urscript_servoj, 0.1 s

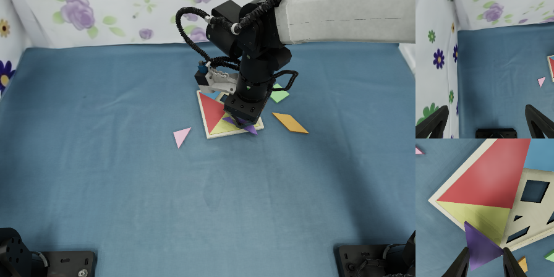R joints 40 118 85 -58 0 -21, 294 -66 39, 0 0 -100, 87 -48 0, 40. L joints 12 78 99 -85 6 12, 277 351 316, 46 -1 -89, -2 -100 0, 94. Camera -5 31 497, 47 -3 -88, -2 -100 3
servoj([0.6938, 2.0512, 1.4904, -1.0066, 0.0014, -0.3710]) # right
rq_move(147) # right
servoj([0.2125, 1.3638, 1.7320, -1.4767, 0.1034, 0.2086]) # left
rq_move(0) # left

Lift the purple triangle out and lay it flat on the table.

servoj([0.7813, 1.8755, 1.3374, -0.9157, -0.0032, -0.2762]) # right
rq_move(155) # right
